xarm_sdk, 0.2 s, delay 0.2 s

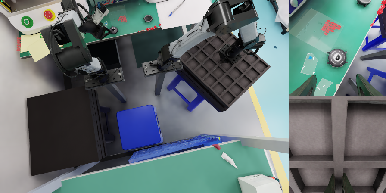R -16 -526 -79, 0 2 -100, -86 -50 -1, 12. L 246 96 63, 32 -55 -77, -85 -53 3, 65. Camera -314 -27 799, 21 -1 -98, -21 -98 -4
right.set_servo_cartesian([-16.1, -525.6, -78.9, -179.4, 0.8, -59.9])
right.set_gripper_position(110)
left.set_servo_cartesian([246.3, 95.7, 63.4, 177.7, -39.3, -56.3])
left.set_gripper_position(603)

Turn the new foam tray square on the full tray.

right.set_servo_cartesian([-14.3, -526.0, -93.5, -179.1, 1.2, -59.7])
right.set_gripper_position(0)
left.set_servo_cartesian([250.2, 65.8, 22.5, 176.0, -38.0, -56.7])
left.set_gripper_position(610)
